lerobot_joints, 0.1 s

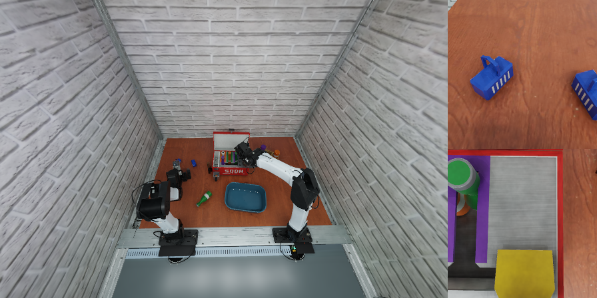R joints 38 107 89 -48 19 36, 383 -77 139, 49 -3 -87, -5 -100 0, 34. L joints 7 94 21 47 -1 0, 383 348 63, 89 13 -44, 14 -99 -1, 94. Camera -124 69 906, 63 -1 -77, -2 -100 0
{"right_j1.pos": 37.9, "right_j2.pos": 106.8, "right_j3.pos": 88.8, "right_j4.pos": -48.4, "right_j5.pos": 19.3, "right_j6.pos": 36.4, "right_grip.pos": 36, "left_j1.pos": 6.7, "left_j2.pos": 93.7, "left_j3.pos": 21.0, "left_j4.pos": 47.3, "left_j5.pos": -1.4, "left_j6.pos": 0.1, "left_grip.pos": 100}

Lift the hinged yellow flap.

{"right_j1.pos": 35.2, "right_j2.pos": 111.9, "right_j3.pos": 99.3, "right_j4.pos": -53.1, "right_j5.pos": 18.6, "right_j6.pos": 34.0, "right_grip.pos": 31, "left_j1.pos": 6.7, "left_j2.pos": 93.7, "left_j3.pos": 21.0, "left_j4.pos": 47.3, "left_j5.pos": -1.4, "left_j6.pos": 0.1, "left_grip.pos": 100}
